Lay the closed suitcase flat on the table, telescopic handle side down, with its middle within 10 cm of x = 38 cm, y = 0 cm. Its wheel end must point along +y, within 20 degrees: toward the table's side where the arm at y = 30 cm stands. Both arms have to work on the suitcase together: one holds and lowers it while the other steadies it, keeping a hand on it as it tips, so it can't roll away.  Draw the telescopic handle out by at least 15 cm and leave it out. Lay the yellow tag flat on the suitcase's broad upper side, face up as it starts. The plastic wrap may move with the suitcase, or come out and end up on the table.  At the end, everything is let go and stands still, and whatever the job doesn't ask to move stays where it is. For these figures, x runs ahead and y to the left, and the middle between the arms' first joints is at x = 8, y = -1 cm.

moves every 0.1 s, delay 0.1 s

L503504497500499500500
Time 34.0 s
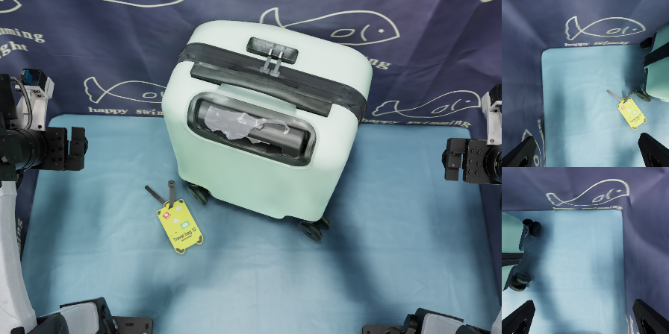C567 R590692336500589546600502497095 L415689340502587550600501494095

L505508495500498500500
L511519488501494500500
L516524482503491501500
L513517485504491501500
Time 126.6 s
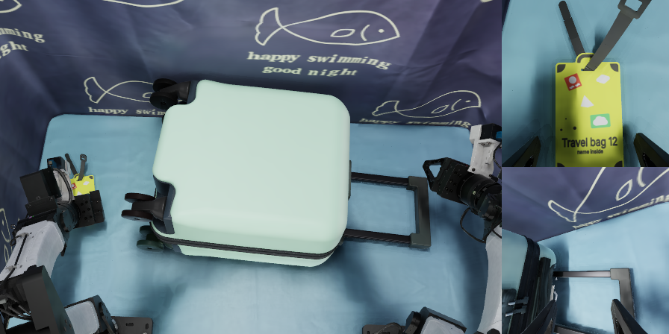C567 R586722345472569567589545491053 L402762338491587548598499521085

L497509515504501502500
L499504510503501501500
L502503505
L503503501500501499495
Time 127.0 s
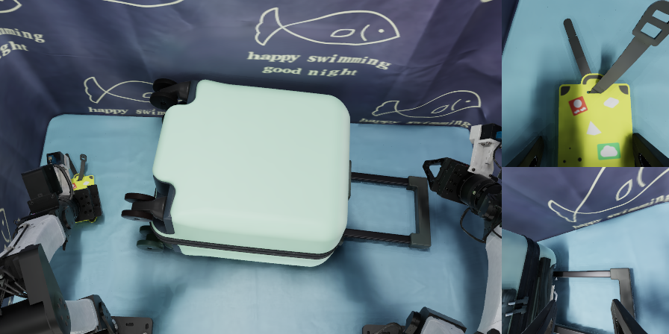C567 R586722345472569567589545491053 L400764343488585552598500522080

L504503500499501499495
L504504500499501499492
L504503500499501499492
L504503499499501499492
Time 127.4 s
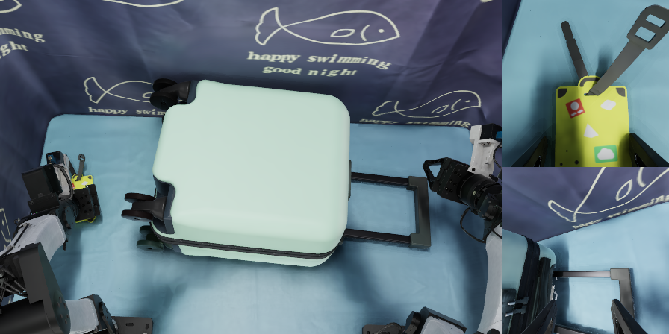C567 R586722345472569567589545491053 L399764343488584552598501522072

L505503498499501499492
L504503498498501499492
L503503497498501499492
L503503497499501499495
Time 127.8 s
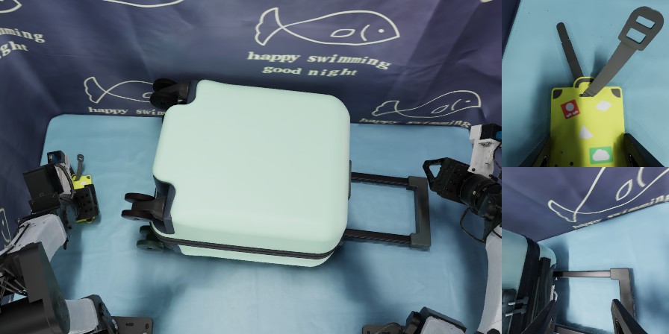C567 R586722345472569567589545491053 L400764343488584553598501522065

L503503497499501499495
L503503498499501499506
L503503498
L503498497
L503494498
L504483497
L504472498
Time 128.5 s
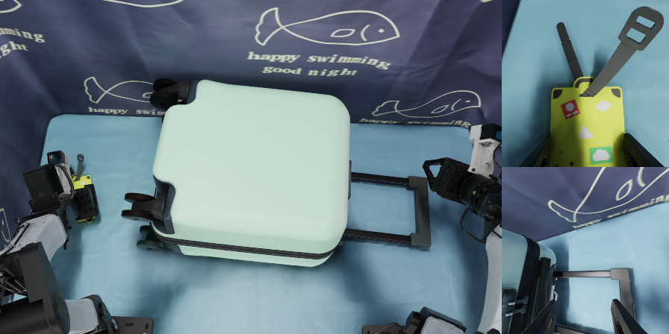C567 R586722345472569567589545491053 L400764343488584552598501521065

L502462500
L497454506
L494455510504499502500
L494461509504499503500
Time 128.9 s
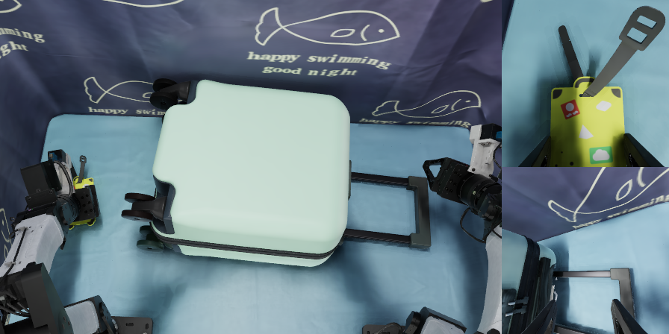C567 R586722345472569567589545491053 L403758340492587548598499520065

L494472508504498503500
L494478508505498503500
L492479510506498503500
L490478512507498504500
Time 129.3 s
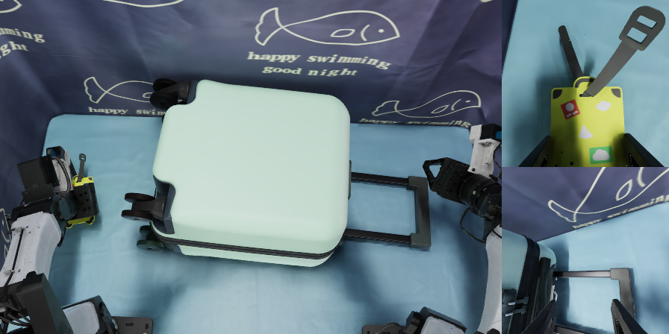C567 R586722345472569567589545491053 L404756339493589546598498519065

L490477514508498504500
L489476515508498505500
L490478514508498504500
L492485510506498503500
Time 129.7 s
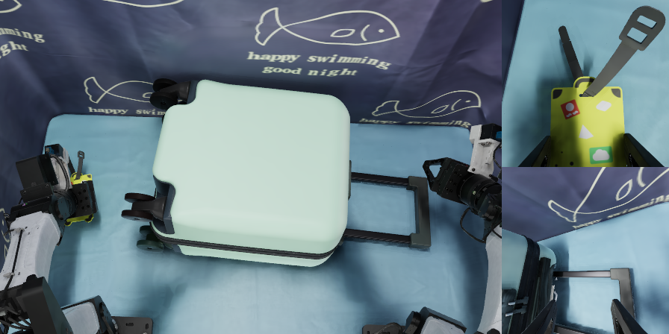C567 R586722345472569567589545491053 L403753341492587548598498519065

L494494504503499502500
L497499502
L498499502
L498500501
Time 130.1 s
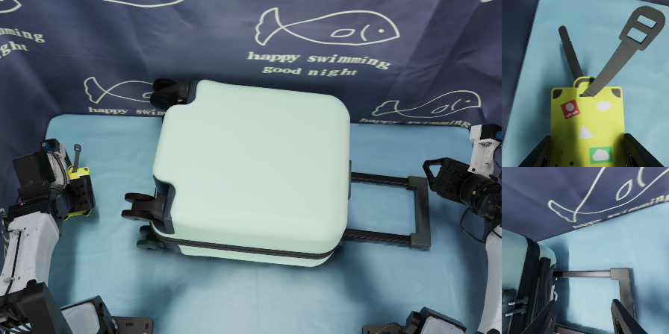C567 R586722345472569567589545491053 L402750342491585551598499520065

hold
hold
hold
hold
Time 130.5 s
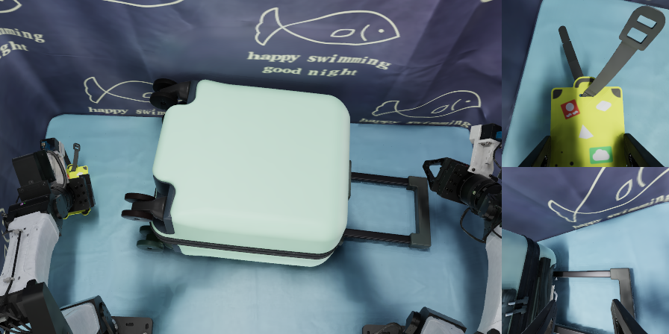C567 R586722345472569567589545491053 L402750343490585552598499520065

hold
L502494499499501500500
L504486499499503500500
L510467500499507500500
L516450500499510501500
L521440498499513501500
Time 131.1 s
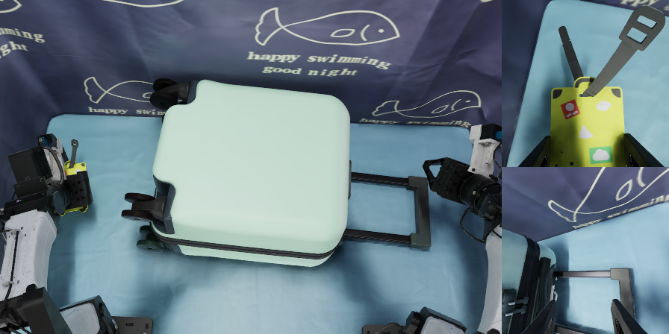C567 R586722345472569567589545491053 L402744344490584553598500518065

L527439494496515500500
L530444490493516498500
L531447487491517498500
L534450486491517497500
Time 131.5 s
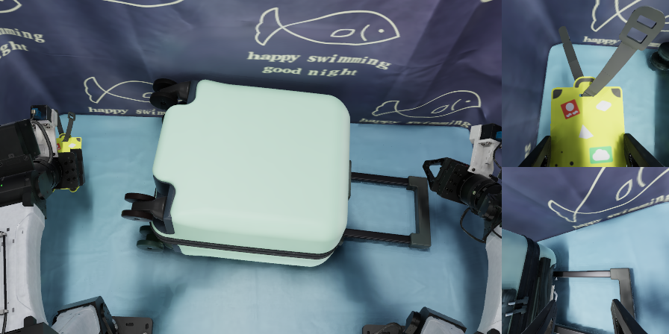C567 R586722345472569567589545491053 L406719347493581559600504506065

L536455486490518497500
L547466486489518497500
L555475487489518498500
L557486486490516498500
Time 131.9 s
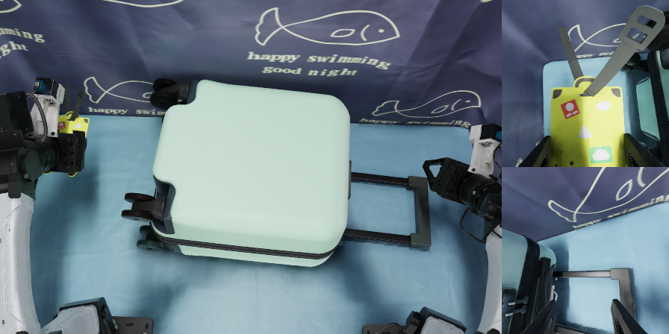C567 R586722345472569567589545491053 L417700347502581559599505489065

L550492487491512499500
L543495489492508499500
L527499492493504500500
L527499494494503500500
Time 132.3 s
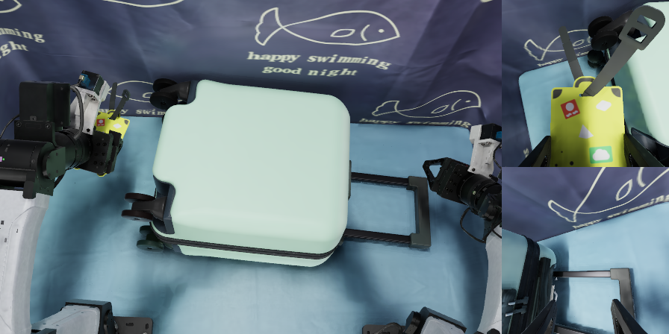C567 R586722345472569567589545491053 L434694345513583555596504472065

L532500495494503500500
L540497496495505501500
L544500497496505500500
L541504498496503501500
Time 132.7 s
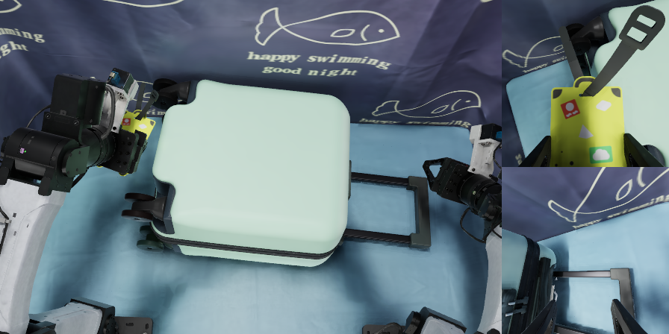C567 R586722345472569567589545491053 L446692344517584552593504464065

L540507498496502501500
L541507500497502501500
L542507501497502501500
L542506502498502501500
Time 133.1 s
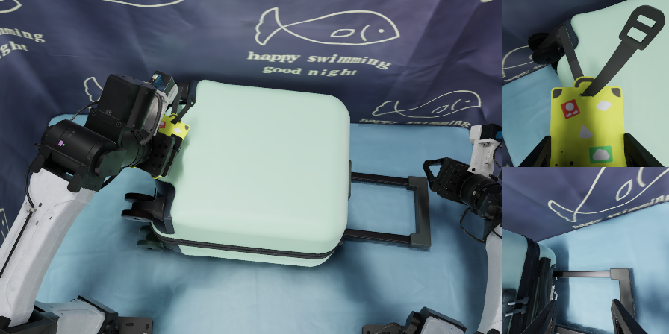C567 R586722345472569567589545491053 L460693343520585548590504457065

L528504502
L528504502499500501500
L532504502500501501500
L542504503500502501500
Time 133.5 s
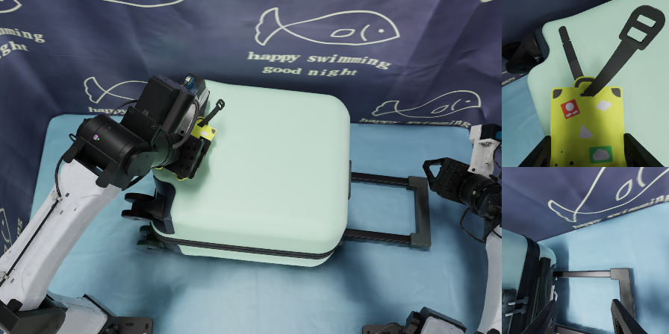C567 R586722345472569567589545491053 L471694343521586547589504454065

L546510502
L543513504499501501500
L538513504
L528509503
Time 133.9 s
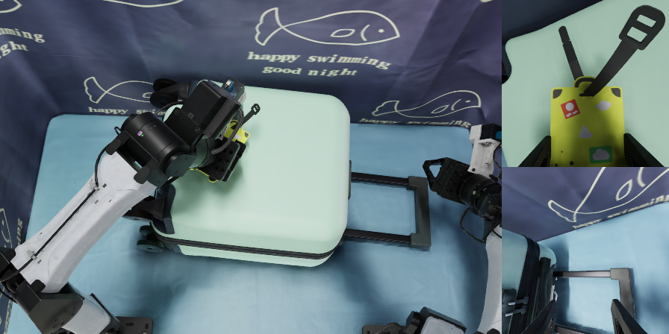C567 R586722345472569567589545491053 L485696343523586545586504449065

L523509503
L518510502
L517511502
L516512502
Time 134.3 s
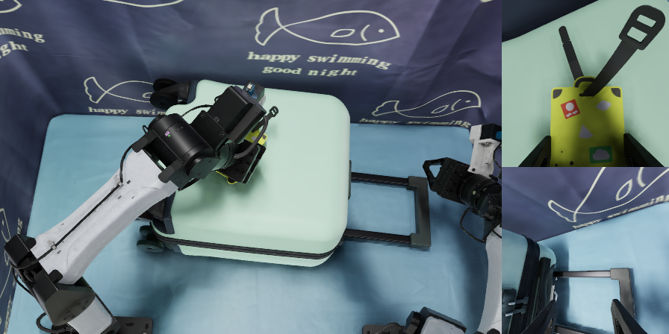C567 R586722345472569567589545491053 L492699343523586545586504449065

L513511502
L509512501
L506513500
L504515500
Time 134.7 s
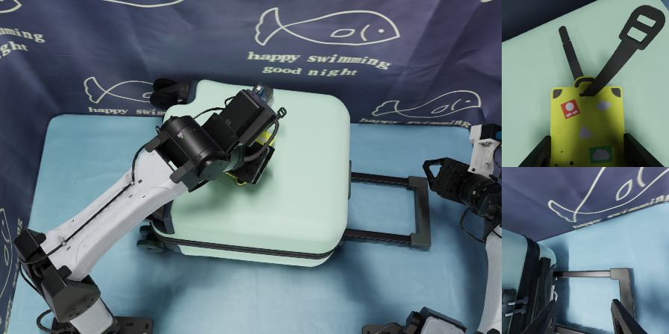C567 R586722345472569567589545491053 L496700344523586546587503450065

L502517499
L501517498
L501515497
L501513497499500502520
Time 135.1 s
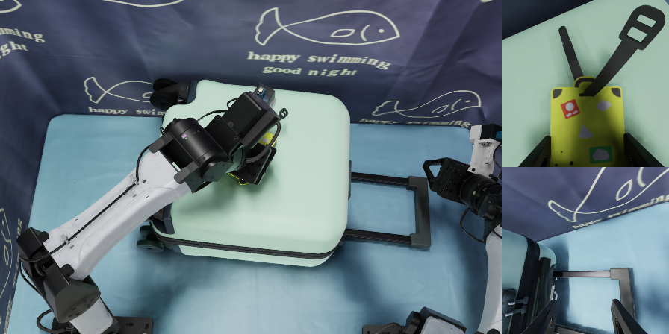C567 R586722345472569567589545491053 L496703345523586546587503450065

L500509497499500502520
L500506496499500502514
L499506496
L499507495
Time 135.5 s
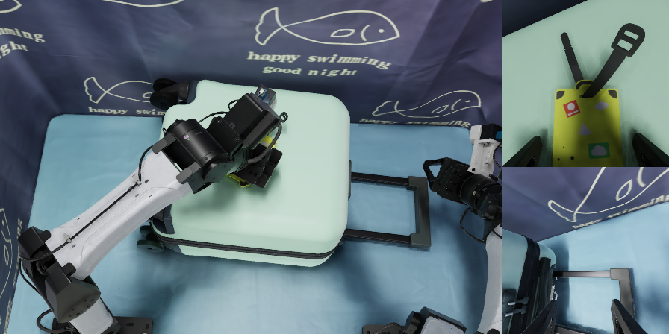C567 R586722345472569567589545491053 L497704345523585546587503450084

L499507495
L499507496
L498505497
L498504498
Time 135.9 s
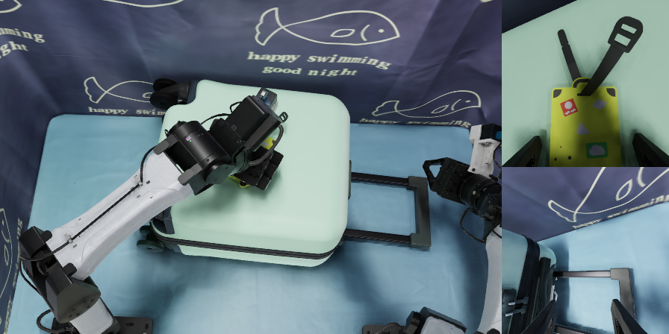C567 R586722345472569567589545491053 L497705344523586546586504450084

L498503498
L498503498
L499501499
L499500499
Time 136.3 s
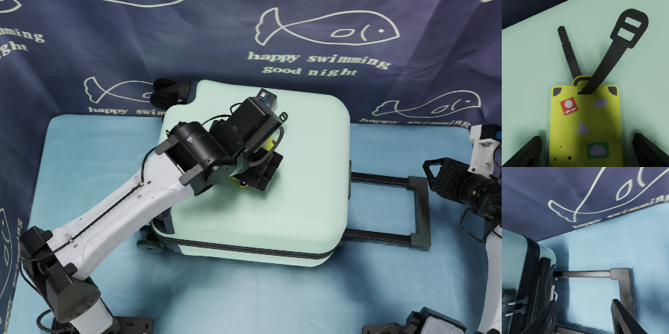C567 R586722345472569567589545491053 L497705344522586546587504450085

hold
hold
hold
hold
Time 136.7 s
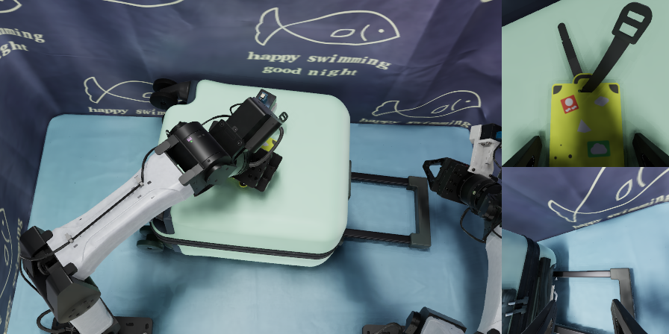C567 R586722345472569567589545491053 L496706344521587545587505450085

L500490499
L500480498
L494463495502499498500
L488452493503499498500
L474462488502499498500
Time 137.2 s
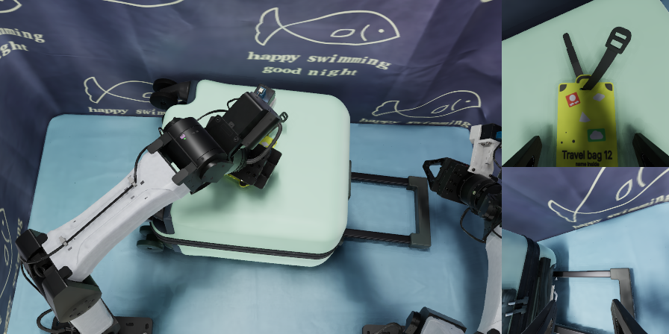C567 R586722345472569567589545491053 L496698343523585547587504450085

L464473484502499498500
L458482481503499499500
L455483482504499497500
L457483484505499496500
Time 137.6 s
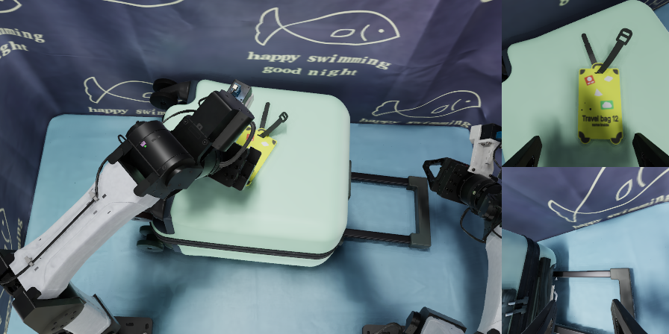C567 R586722345472569567589545491053 L486689338524583550588503452085

L459485486505500496500
L475490491504501497500
L479491492504502497500
L481493492503503497500
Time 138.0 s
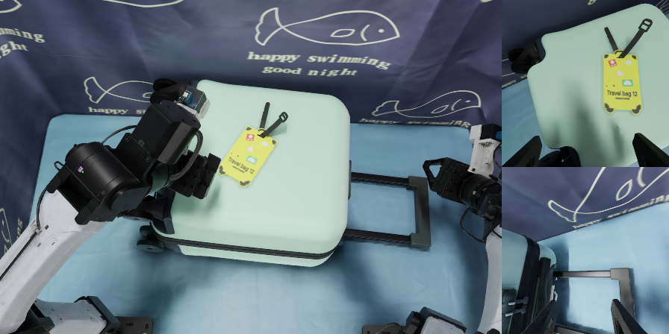C567 R586722345472569567589545491053 L473684334525580555589503455085

L478493493503502497500
L481490493504502496500
L486490493504503496500
L492494496502503497500
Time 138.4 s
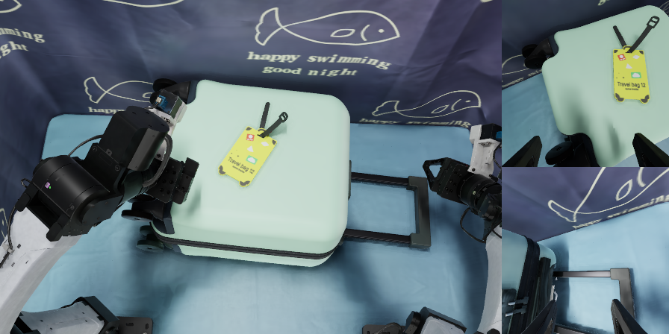C567 R586722345472569567589545491053 L465682331526577558590502457085

L494496497501503498500
L495498498501503498500
L494498497501502498500
L493496496502502498500
